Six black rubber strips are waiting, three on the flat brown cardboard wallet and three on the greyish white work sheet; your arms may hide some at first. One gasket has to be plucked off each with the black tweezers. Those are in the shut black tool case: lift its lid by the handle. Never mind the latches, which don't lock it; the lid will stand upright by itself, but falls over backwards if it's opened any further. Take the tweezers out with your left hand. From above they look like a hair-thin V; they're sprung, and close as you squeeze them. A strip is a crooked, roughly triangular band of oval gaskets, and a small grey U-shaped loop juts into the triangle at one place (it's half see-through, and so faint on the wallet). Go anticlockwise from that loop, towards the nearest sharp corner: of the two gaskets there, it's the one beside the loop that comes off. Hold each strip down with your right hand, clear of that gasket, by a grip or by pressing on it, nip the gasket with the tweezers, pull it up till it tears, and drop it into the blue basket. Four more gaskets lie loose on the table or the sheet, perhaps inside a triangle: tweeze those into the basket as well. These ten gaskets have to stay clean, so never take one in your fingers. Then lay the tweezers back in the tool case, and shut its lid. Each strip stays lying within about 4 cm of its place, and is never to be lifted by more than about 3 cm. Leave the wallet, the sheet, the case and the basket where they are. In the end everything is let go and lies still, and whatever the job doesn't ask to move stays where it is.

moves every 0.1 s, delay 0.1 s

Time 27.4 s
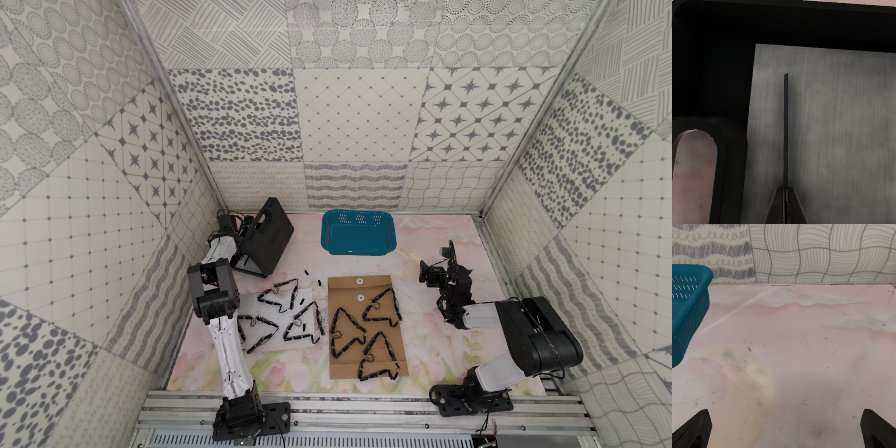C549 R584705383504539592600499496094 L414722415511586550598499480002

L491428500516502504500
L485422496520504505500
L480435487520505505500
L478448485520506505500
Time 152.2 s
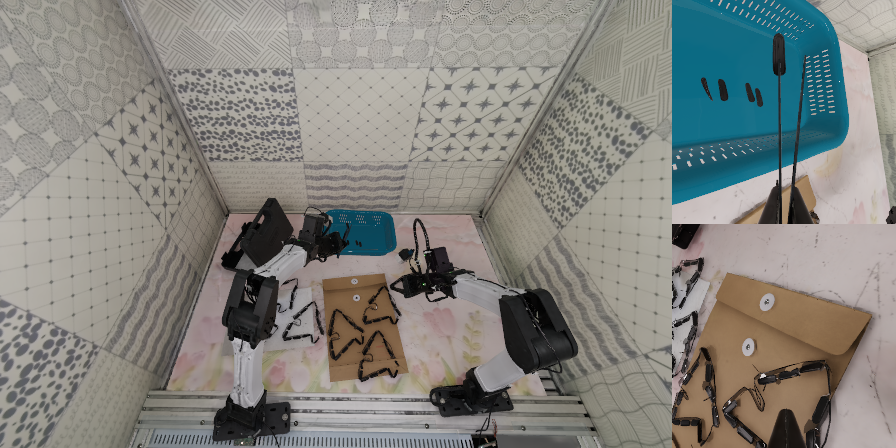C549 R542710362431568524570553548000 L505694398559567545579440486007

L488513488497509540500
L486515487496508541500
L486512487496508540500
L487506488497507538500
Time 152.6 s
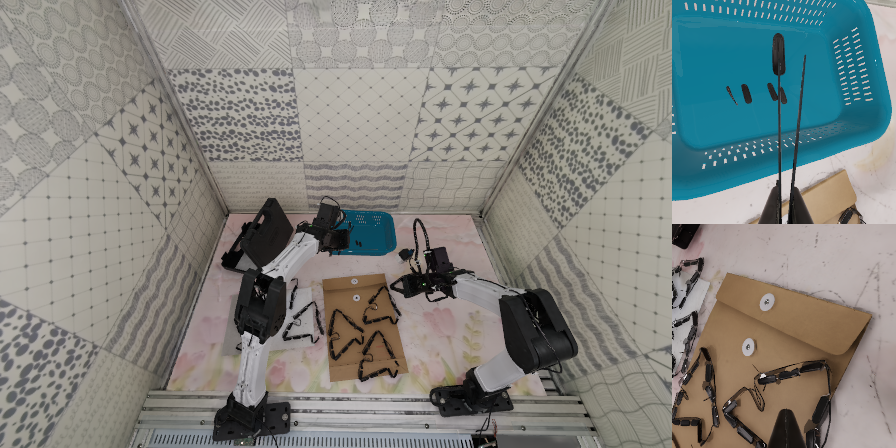C549 R542710362431568524570553548000 L506695398536583542593470479007

L486504488497506533500
L485503487496505528500
L485504488496503520500
L486503489496502513500
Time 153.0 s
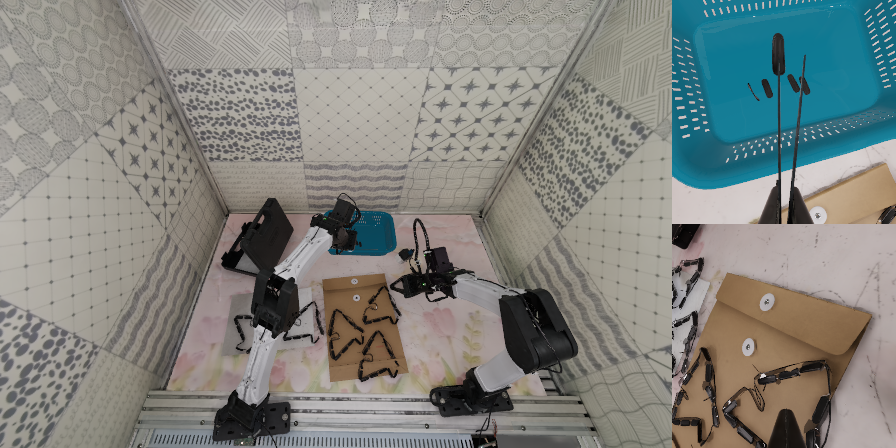C549 R542710362431568524570553548000 L506695398516589542596495474007

L489502490496501508500
L493499492497501505500
L495498494498501504500
L496497495498501503500
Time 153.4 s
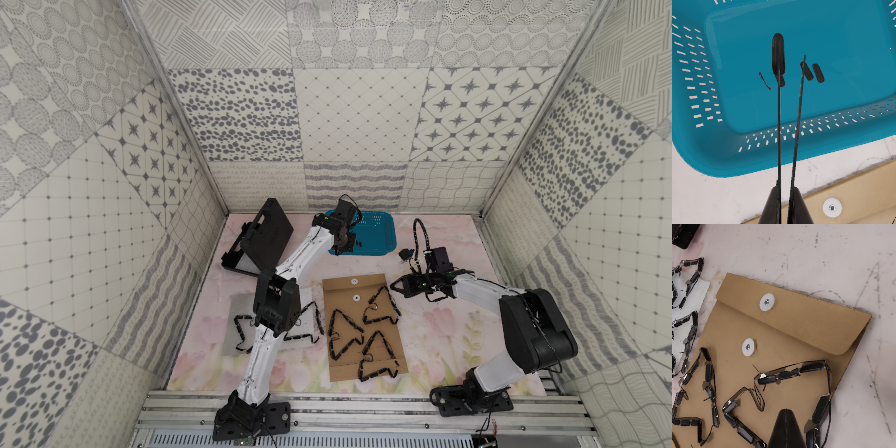C549 R542710362431568524570553548000 L504696396512591540596499473007

L497497496
L499498497
L500501498
hold
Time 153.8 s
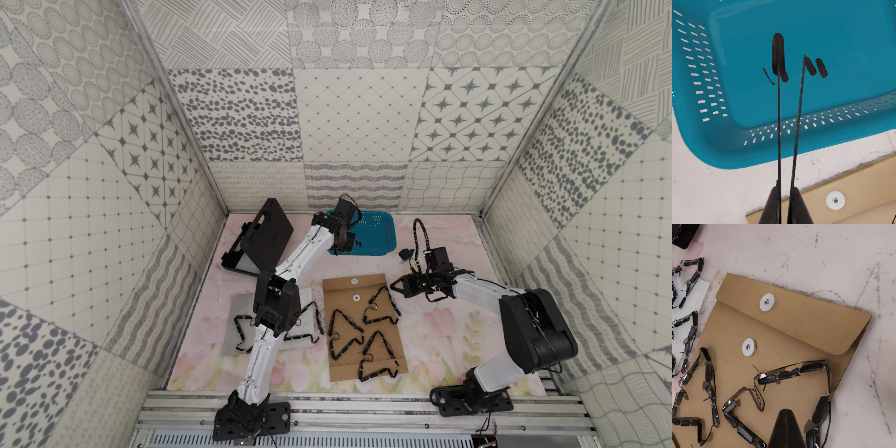C549 R542710362431568524570553548000 L503695395510592539596501473007

hold
hold
hold
hold
